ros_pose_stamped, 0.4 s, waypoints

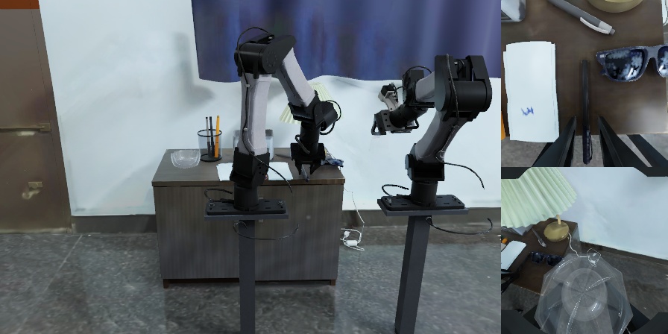R 285 -207 313, 78 21 -59, 26 -97 -1, 60. L 262 34 194, 44 -2 -90, -5 -100 0, 32. Camera -1026 257 691, 94 -4 -35, -4 -100 -1
right_pose: {position: {x: 0.2850, y: -0.2071, z: 0.3133}, orientation: {x: -0.885, y: -0.112, z: -0.447, w: 0.064}}
right_gripper: {position: 0.0597}
left_pose: {position: {x: 0.2618, y: 0.0342, z: 0.1939}, orientation: {x: 0.974, y: -0.027, z: 0.226, w: 0.004}}
left_gripper: {position: 0.0321}

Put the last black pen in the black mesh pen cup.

right_pose: {position: {x: 0.2849, y: -0.2070, z: 0.3133}, orientation: {x: -0.886, y: -0.112, z: -0.446, w: 0.065}}
right_gripper: {position: 0.0489}
left_pose: {position: {x: 0.2565, y: 0.0361, z: 0.1726}, orientation: {x: 0.974, y: -0.034, z: 0.223, w: 0.004}}
left_gripper: {position: 0.0329}
